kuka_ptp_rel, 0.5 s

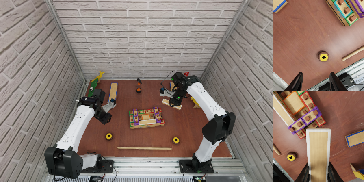R joints 18 103 105 -83 -5 -44, 340 -178 208, 9 14 -99, 89 -46 2, 31. L joints -9 74 70 -75 5 29, 238 256 187, 17 -11 -98, -61 -79 -1, 45. Camera -118 65 903, 63 0 -78, 0 -100 0

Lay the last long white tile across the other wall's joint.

R: PTP_REL {A1 11.47, A2 23.47, A3 24.69, A4 -2.33, A5 -1.25, A6 -8.72}
R: GRIP(0.0)
L: PTP_REL {A1 19.63, A2 -12.64, A3 -10.17, A4 3.74, A5 3.01, A6 -2.45}
L: GRIP(44.9)
